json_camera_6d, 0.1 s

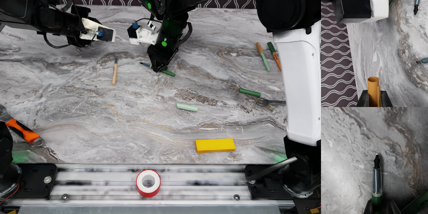R -8 -124 717, -26 53 81, 44 -68 58, 18. L -170 -222 694, 58 -10 81, -22 94 28, 14. Camera 489, 3 -64 -77
{"right": {"position": [-0.008, -0.124, 0.717], "rotation": [-0.860, -0.507, 0.058, 0.442, -0.682, 0.582], "gripper": 0.018}, "left": {"position": [-0.170, -0.222, 0.694], "rotation": [0.786, 0.335, -0.520, -0.217, 0.936, 0.276], "gripper": 0.014}}

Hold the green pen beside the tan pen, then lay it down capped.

{"right": {"position": [-0.005, -0.112, 0.730], "rotation": [-0.863, -0.500, 0.068, 0.443, -0.686, 0.577], "gripper": 0.007}, "left": {"position": [-0.170, -0.222, 0.694], "rotation": [0.786, 0.336, -0.519, -0.218, 0.936, 0.277], "gripper": 0.000}}
